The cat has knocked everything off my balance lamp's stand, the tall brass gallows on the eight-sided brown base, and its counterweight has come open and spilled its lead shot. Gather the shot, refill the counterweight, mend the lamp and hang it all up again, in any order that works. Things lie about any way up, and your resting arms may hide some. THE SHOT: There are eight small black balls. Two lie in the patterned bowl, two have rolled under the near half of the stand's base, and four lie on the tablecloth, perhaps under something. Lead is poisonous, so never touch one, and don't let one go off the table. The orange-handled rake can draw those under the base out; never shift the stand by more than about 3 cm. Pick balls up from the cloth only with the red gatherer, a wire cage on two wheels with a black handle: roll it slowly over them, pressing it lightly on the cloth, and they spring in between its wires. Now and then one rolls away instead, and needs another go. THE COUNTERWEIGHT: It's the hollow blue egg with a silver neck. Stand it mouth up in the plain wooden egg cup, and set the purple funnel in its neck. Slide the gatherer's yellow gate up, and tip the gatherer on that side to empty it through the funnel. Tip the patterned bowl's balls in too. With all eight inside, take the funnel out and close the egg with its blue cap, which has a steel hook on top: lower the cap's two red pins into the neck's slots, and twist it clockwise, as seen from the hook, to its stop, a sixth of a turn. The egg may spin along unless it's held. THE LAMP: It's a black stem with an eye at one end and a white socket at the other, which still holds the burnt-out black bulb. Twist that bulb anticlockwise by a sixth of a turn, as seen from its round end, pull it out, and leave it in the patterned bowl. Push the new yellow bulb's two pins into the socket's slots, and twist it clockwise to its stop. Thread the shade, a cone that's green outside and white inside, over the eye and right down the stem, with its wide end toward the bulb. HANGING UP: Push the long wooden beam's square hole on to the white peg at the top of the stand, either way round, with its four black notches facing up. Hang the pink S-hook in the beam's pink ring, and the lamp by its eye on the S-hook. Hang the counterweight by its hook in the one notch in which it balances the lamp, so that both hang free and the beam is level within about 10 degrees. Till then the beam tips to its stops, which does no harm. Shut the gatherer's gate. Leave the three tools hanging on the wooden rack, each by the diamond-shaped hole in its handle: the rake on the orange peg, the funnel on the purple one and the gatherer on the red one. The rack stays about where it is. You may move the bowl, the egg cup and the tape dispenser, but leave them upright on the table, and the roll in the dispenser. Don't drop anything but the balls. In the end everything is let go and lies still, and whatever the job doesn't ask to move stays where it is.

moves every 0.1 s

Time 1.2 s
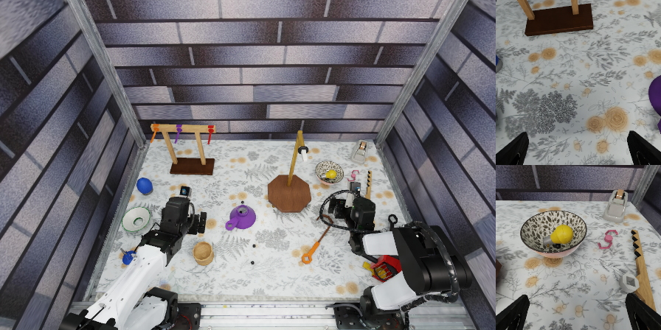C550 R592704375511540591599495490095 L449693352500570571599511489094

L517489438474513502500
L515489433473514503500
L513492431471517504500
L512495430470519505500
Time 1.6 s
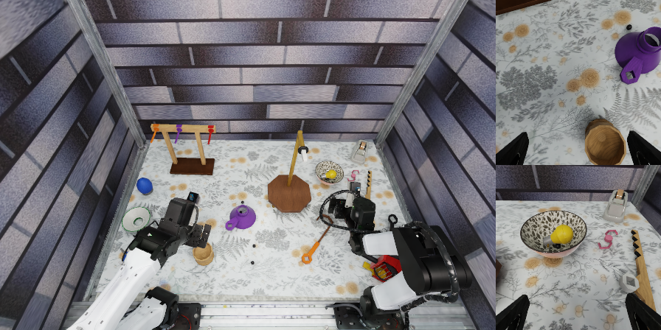C550 R592704375511540591599495490095 L455687336509584554595509471094

L511505440471519505500
L511512450473520504500
L507522466478515503500
L505526478483511502500
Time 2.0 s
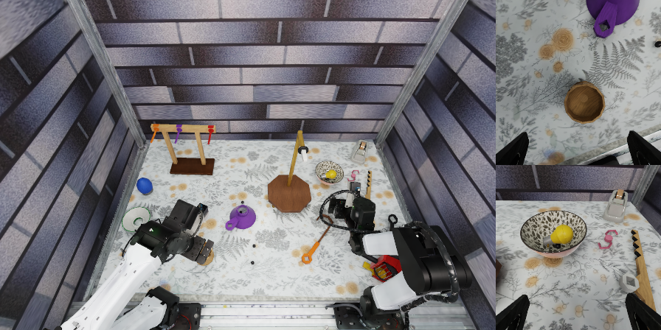C550 R592704375511540591599495490095 L458691324512594531589503455094

L504524488490507501500
L503523492494505501500
L503513496498503500500
L503505499
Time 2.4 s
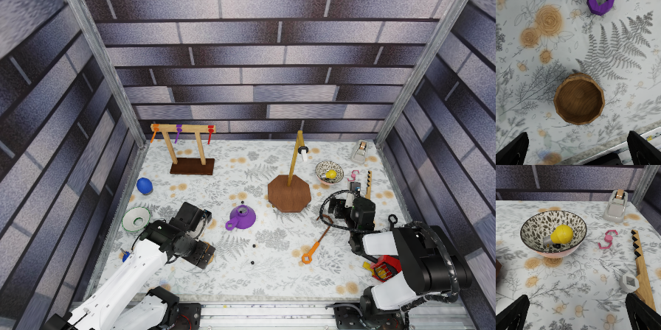C550 R592704375511540591599495490095 L459697322512596524587501451094

L502502499
L502501498
L501501497
L501502496
L501502496
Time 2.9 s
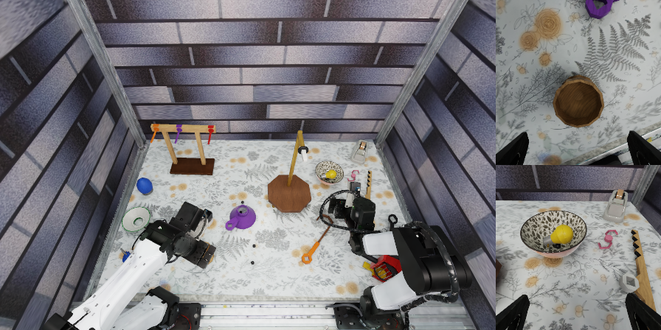C550 R592704375511540591599495490095 L459697322512596524587501451094

L500502496
L500501497
L499501498
L499500498
hold
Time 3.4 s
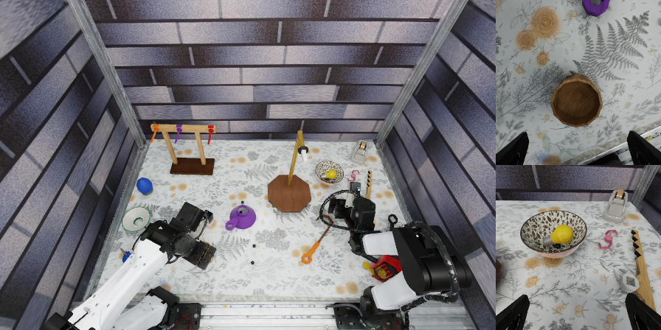C550 R592704375511540591599495490095 L459698322513596523586501450094

hold
hold
hold
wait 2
L503509506501500499500
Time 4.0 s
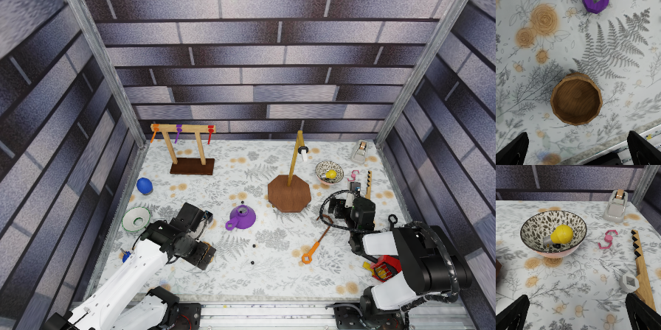C550 R592704375511540591599495490095 L459698321512597523586501450094

L505518512503501498500
L506529515502501498500
L507533517503500497500
L506527516503500498500
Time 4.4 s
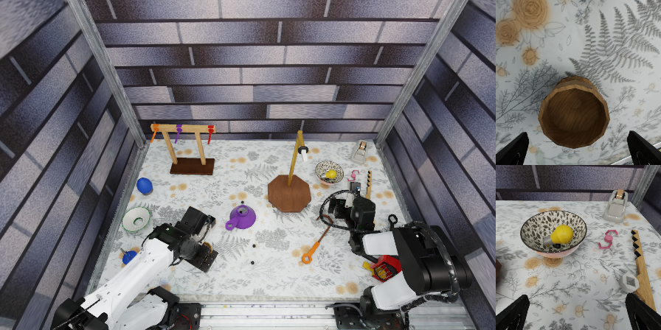C550 R592704375511540591599495490095 L460708322512597519586500448094

L505521513503499498500
L505510512504499498500
L504504510504499498500
L503501508503499498492
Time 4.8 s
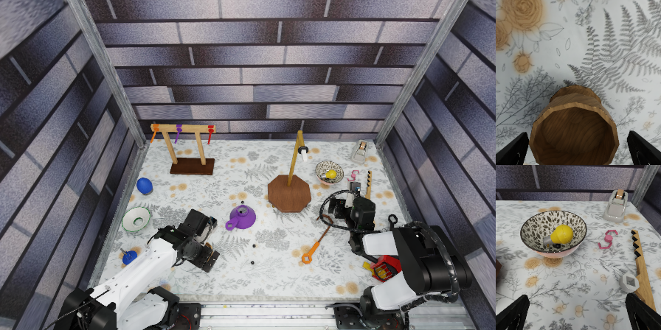C550 R592704375511540591599495490095 L461712323513597521586500448092

L501500507502499499492
L501501505501499499486
L500502504501499499490
L500500504501499499460
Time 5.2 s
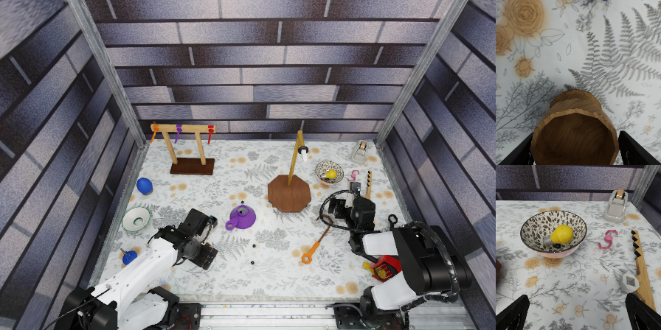C550 R592704375511540591599495490095 L461712324514597522586499449073

L500499503501499500460
L500499502501500500460
L500499502501500500460
L500499502501500500460
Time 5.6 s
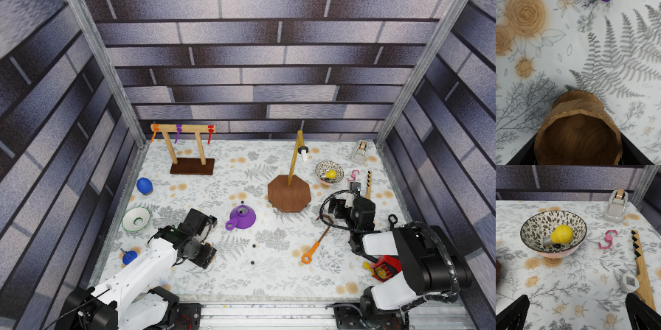C550 R592704375511540591599495490095 L461712324514597522586499449068

L500499502
L500499502
L500499502
L500499502
hold
L500499502
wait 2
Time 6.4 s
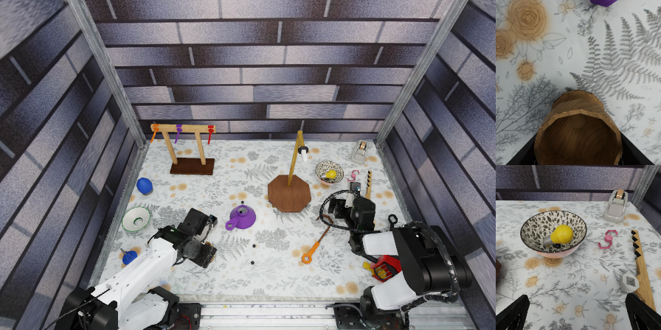C550 R592704375511540591599495490095 L461712325514596523586499449068

hold
L499488498
L498476496
L501468503499501501490
L503464510
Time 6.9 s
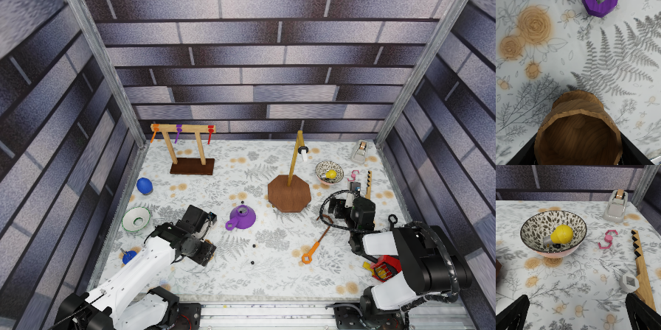C550 R592704375511540591599495490095 L462706326515596524586500448068

L503467529
L502469543497502502490
L501476559499502501490
L503482566501503499490
